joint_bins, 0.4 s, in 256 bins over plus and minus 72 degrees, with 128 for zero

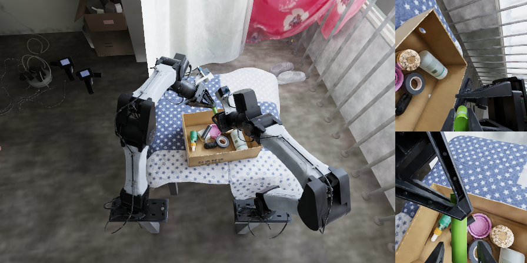R joints 24 68 51 -28 -11 1, 300 -58 191, 56 46 -68, 52 -84 -14, 37. L joints -18 116 103 -71 62 8, 340 -34 214, -22 -85 -48, -36 -38 85, 14. Camera -198 34 901, 52 -2 -85, 1 -100 2

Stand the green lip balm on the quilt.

133 131 136 102 158 136 138 124 149 167 141 107 134 0
